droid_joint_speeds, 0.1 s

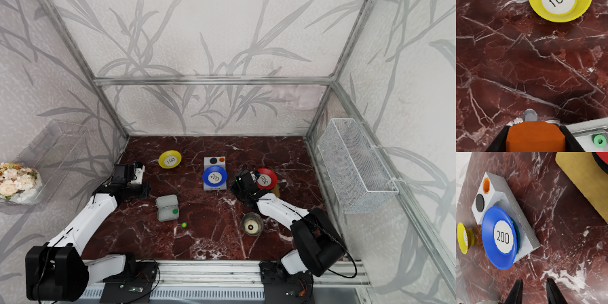R joints 32 85 43 -6 1 72, 330 -106 91, 59 34 -74, -44 -63 -64, 25. L joints -1 71 48 -36 -1 -1, 305 302 123, 51 1 -86, 0 -100 -1, 45. Camera -107 -85 905, 63 1 -78, 1 -100 -1

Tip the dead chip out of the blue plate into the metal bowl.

[0.10, 0.16, 0.06, 0.15, 0.03, 0.38, 0.74, 0.00, 0.01, 0.01, -0.01, 0.00, 0.00, 1.00]
